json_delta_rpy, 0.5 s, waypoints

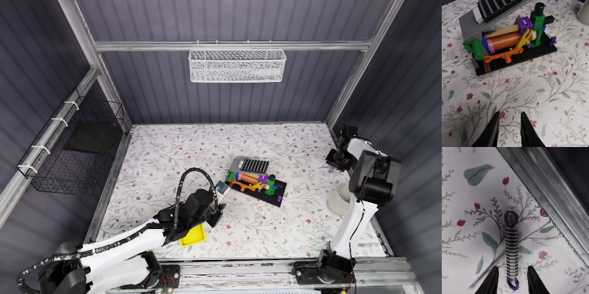R 434 -491 29, 21 -19 -96, -64 -77 1, 35. L 208 55 135, 55 -57 -61, -72 -70 0, 24. Camera -123 62 872, 63 -1 -78, -2 -100 0

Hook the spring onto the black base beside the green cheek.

{"right": {"position": {"x": 0.2, "y": 2.8, "z": -12.6}, "rotation": {"roll": 1.6, "pitch": 0.7, "yaw": 1.0}}, "left": {"position": {"x": -0.2, "y": 0.3, "z": -0.8}, "rotation": {"roll": 0.2, "pitch": -0.1, "yaw": -0.1}, "grip": 0.25}}
